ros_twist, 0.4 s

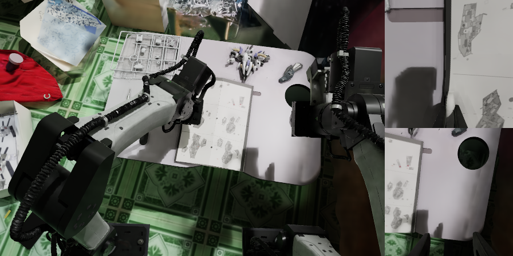R 266 -227 168, 33 0 -94, 0 -100 0, 46. L 332 39 23, 27 -4 -96, -13 -99 1, 9. Camera 57 -1 716, 32 2 -95, 3 -100 -1

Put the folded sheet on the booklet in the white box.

right_twist: {linear: {x: 0.000, y: 0.000, z: 0.000}, angular: {x: 0.00, y: 0.00, z: 0.00}}
right_gripper: {position: 0.048}
left_twist: {linear: {x: 0.002, y: -0.009, z: 0.039}, angular: {x: 0.00, y: 0.00, z: 0.00}}
left_gripper: {position: 0.000}
